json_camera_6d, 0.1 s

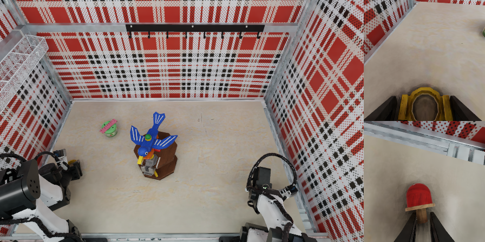R 365 327 841, 58 38 72, 26 75 -61, 19. L -503 194 945, -22 -37 90, 97 -18 16, 65. Camera 876, 1 -64 -77
{"right": {"position": [0.365, 0.327, 0.841], "rotation": [0.771, -0.541, -0.336, 0.259, 0.749, -0.610], "gripper": 0.019}, "left": {"position": [-0.503, 0.194, 0.945], "rotation": [-0.107, -0.913, -0.395, 0.970, -0.183, 0.159], "gripper": 0.065}}

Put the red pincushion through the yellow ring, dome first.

{"right": {"position": [0.365, 0.327, 0.841], "rotation": [0.772, -0.540, -0.335, 0.259, 0.749, -0.610], "gripper": 0.000}, "left": {"position": [-0.502, 0.194, 0.945], "rotation": [-0.107, -0.913, -0.394, 0.970, -0.183, 0.159], "gripper": 0.024}}
